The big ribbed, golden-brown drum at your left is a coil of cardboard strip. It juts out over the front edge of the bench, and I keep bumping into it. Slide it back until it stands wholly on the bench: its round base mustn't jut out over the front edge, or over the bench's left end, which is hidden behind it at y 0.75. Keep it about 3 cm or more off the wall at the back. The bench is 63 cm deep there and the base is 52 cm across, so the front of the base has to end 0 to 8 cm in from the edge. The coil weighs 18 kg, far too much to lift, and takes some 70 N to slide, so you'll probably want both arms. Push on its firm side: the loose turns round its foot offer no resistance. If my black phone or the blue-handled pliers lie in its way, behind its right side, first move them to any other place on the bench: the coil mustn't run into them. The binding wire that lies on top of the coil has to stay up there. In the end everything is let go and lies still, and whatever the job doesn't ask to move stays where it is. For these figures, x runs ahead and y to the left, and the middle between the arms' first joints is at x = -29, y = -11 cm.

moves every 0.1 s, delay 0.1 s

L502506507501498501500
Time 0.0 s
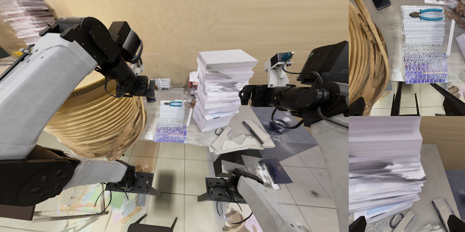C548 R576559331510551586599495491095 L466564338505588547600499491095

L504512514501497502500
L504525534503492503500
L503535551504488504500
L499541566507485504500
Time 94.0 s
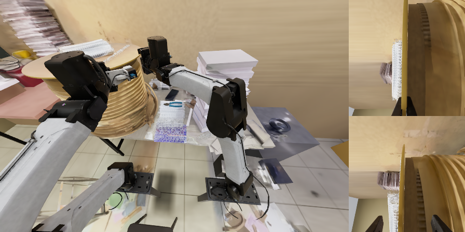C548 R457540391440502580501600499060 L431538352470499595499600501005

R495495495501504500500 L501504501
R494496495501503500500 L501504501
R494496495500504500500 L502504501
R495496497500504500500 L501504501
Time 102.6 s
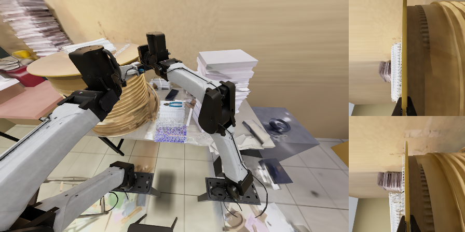C548 R454539396438502578501600498005 L436538358464501593500600499005

R583459545512531511500 L558477522510530499500
R584460546512530511500 L559477523510530499500
R584459547512530511500 L560477524510530499500
R584460548512530510500 L561477525510530499500
R585460549512530510500 L561477526510530499500
R585460550512530510500 L562477527510529498500
R585460550512529510500 L562477527510529499500
R585460550512529510500 L562477527510529499500
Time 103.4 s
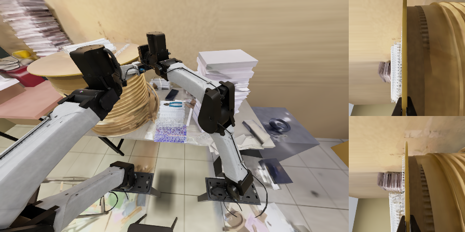C548 R454538397438502578501600498005 L437538359464502593500600498005

R585460549512529510500 L562477526510529499500
R585461550512529510500 L562477526511529499500
R585461550512529510500 L562477527511529499500
R586461550512529510500 L563477527511529499500
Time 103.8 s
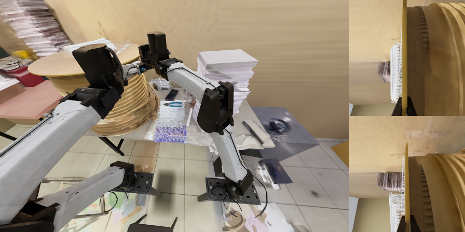C548 R455538398438502578501600498005 L437538359464502593500600498005

R586461550512529510500 L563477527510528499500
R586462550512529510500 L563477527510528499500
R586462550512529510500 L563477527511528499500
R586462550512529510500 L563477527511529499500
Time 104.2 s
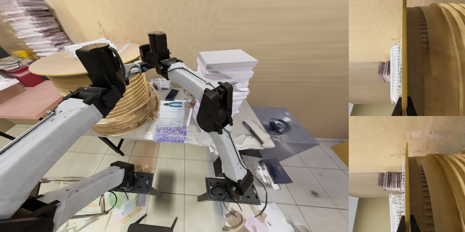C548 R455538399437502578501600498005 L438538360463502593500600498005

R586462550512529510500 L563477527511529499500
R586463551512529510500 L563477528511529499500
R586463551512529509500 L563477528511529499500
R586463551511529509500 L563478528511529499500
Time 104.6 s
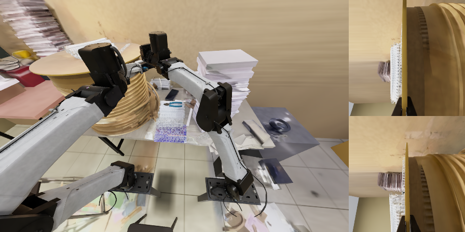C548 R455538400437502577501600498005 L439538361462502593500600498005

R586463551511529509500 L563478528511529499500
R586464551511529509500 L563478528510529499500
R500500500500500500500 L500500500500500500500
R500500500500500500500
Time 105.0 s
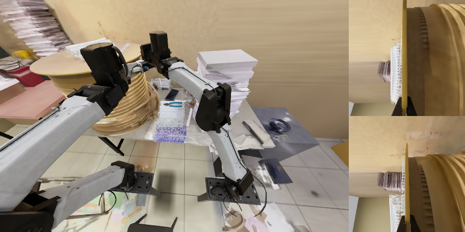C548 R455538401436502577501600498005 L439538362462502593500600498005

R503499498 L499500497
R506498500 L500504500
R521491510503508502500 L513499506501508500500
R539484522505515504500 L525494511503514499500
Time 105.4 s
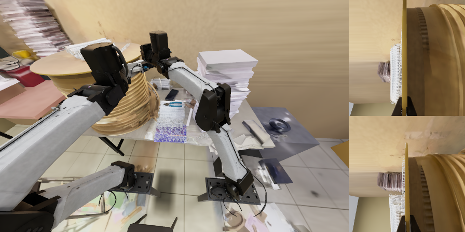C548 R455538401436502577501600498005 L439538362462502593500600498005

R552478528507520505500 L535490514505520499500
R564471534508525507500 L545486518506525499500
R574468538510528508500 L551483519508528498500
R583464542511531509500 L558478519509532498500
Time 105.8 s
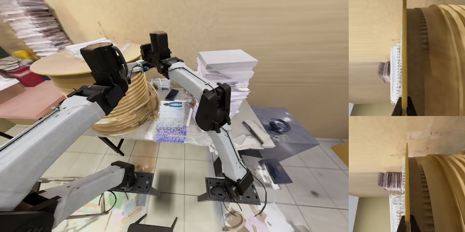C548 R455538401436502577501600498005 L439538362463502593500600498005

R586462543511532509500 L559475518511533498500
R589461544511533510500 L561474518511534498500
R589461545511533510500 L562474519511534498500
R589462546511533509500 L563474520511533498500
R589462547511532509500 L564474521511533498500
R590462548511532509500 L564474522511533498500
R590462549511532509500 L565474522511533497500
R590462549511532509500 L566475523511533497500
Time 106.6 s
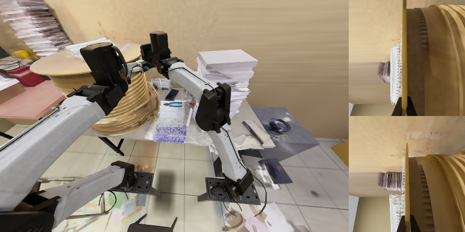C548 R455538401436502577501600498005 L439538362463502593500600498005

R590463551511532509500 L566475524511532497500
R591463552512531509500 L567475525511532497500
R591463552512531509500 L568475526511532497500
R591463552512531509500 L567475526511532497500
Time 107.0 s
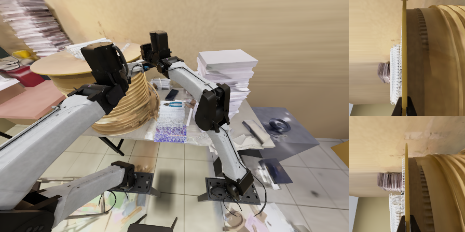C548 R456538402436502577501600498005 L440538362463502593500600498005

R591464552512531509500 L567475526511531497500
R591464552512531509500 L568475526511531497500
R591465553511531509500 L567475526512531497500
R591465553511531509500 L568475526512531497500
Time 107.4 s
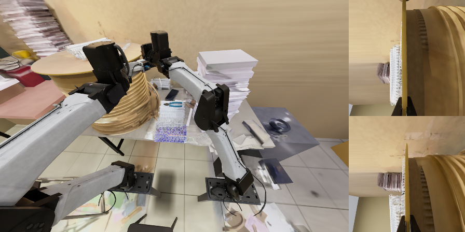C548 R456538402436502577501600498005 L440538363463503593501600497005

R591465553511531509500 L568475526512531497500
R591466553511531509500 L567475526512531497500
R591466552511531509500 L567475526512530497500
R591467552511531509500 L567475526512530497500
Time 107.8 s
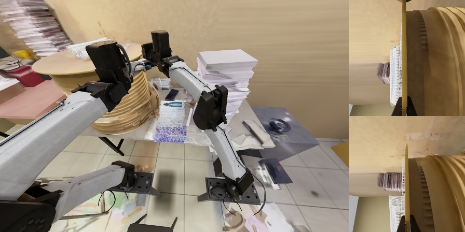C548 R456538404436502576501600498005 L441538364463503593501600497005

R591468553511531509500 L567475526512530497500
R591468553511531508500 L567475526512530497500
R591470553510531508500 L567476526512530497500
R591470553510531508500 L567476526512530497500
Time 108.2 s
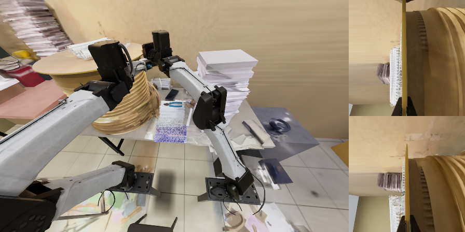C548 R457538405435502576501600498005 L442538365462503593501600497005

R591471552511531508500 L567476526512530497500
R591471553511530508500 L567476527512530497500
R572477543509524507500 L553481522510523498500
R552482533507516505500 L539486518507516498500
